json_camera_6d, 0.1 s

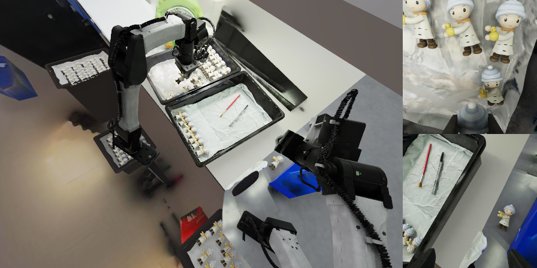R 270 36 536, 2 -17 99, 86 51 7, 70. L -73 -276 804, -9 38 92, 59 77 -25, 26. Camera 721, 0 -45 -90
{"right": {"position": [0.270, 0.036, 0.536], "rotation": [0.518, -0.842, -0.152, 0.855, 0.513, 0.070], "gripper": 0.070}, "left": {"position": [-0.073, -0.276, 0.804], "rotation": [0.804, -0.518, 0.292, 0.587, 0.768, -0.254], "gripper": 0.026}}

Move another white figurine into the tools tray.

{"right": {"position": [0.270, 0.037, 0.536], "rotation": [0.517, -0.843, -0.152, 0.856, 0.512, 0.071], "gripper": 0.070}, "left": {"position": [-0.079, -0.286, 0.834], "rotation": [0.768, -0.569, 0.295, 0.635, 0.738, -0.230], "gripper": 0.015}}
